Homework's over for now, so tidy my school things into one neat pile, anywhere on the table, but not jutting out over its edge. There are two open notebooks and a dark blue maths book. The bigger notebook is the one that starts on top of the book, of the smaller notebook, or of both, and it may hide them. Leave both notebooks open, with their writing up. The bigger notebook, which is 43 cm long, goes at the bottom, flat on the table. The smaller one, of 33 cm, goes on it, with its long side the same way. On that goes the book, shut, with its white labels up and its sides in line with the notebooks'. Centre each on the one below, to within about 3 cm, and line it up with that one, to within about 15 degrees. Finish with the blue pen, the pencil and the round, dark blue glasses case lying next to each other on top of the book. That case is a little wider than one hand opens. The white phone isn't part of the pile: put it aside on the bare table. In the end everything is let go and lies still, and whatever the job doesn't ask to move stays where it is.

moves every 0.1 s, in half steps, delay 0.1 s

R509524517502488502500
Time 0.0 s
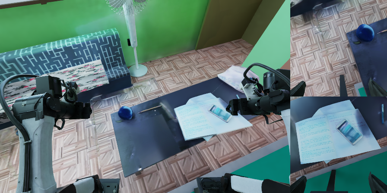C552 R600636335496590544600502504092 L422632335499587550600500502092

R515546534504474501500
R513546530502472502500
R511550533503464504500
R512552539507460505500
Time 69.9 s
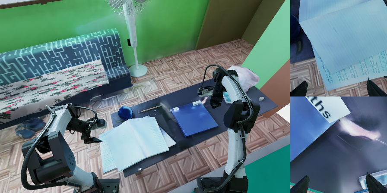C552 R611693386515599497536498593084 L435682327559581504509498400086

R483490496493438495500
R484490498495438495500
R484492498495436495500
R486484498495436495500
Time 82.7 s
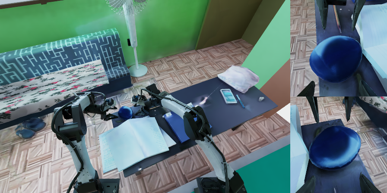C552 R473698376419558490489502599064 L448695369582555514518498402064

R500500500 L500496502
hold
hold
hold
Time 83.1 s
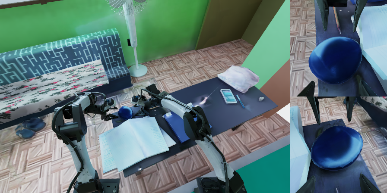C552 R473699376419558489489504599064 L448695369583554514518498402064

R498498502
R499494504
R499492504
R499492504
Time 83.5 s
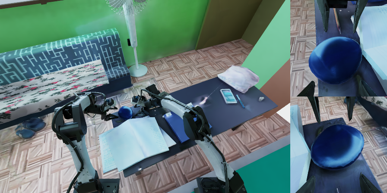C552 R473699376420558488489505599064 L448695369583554514518498402064

R500496502
hold
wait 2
R497508496 L495510507
R495518491 L492520511
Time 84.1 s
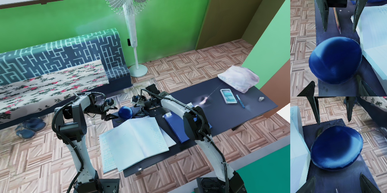C552 R473699376419558489489504599064 L448695369583554514518498402064

R497528490 L491526509
R498540484 L493528507
R494534487 L493522505
R492536487 L492518503
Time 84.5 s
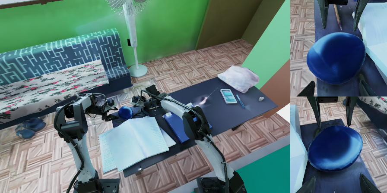C552 R472700376418557490489501599064 L448699370583554512518495402064

R490538487495502495500 L498514502
R486538488495502495500 L504512501
R484530490495502495500 L510512500
R485522494 L516510496
